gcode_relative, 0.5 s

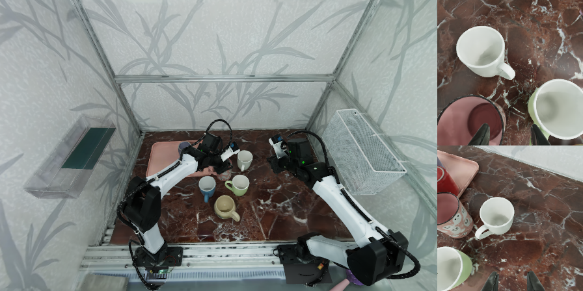R 336 -190 239, 69 30 -65, 41 -91 2, 23. L 351 -4 175, 29 -63 -73, -90 -43 1, 35. Camera -128 51 889, 64 -1 -77, -2 -100 0

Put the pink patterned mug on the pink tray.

T1 G91 G1 X0.1 Y0.3 Z-0.1 A0.1 B-0.1 C0.0 S23.7
T2 G91 G1 X-2.1 Y-1.3 Z1.1 A-0.4 B0.4 C-0.4 S34.4
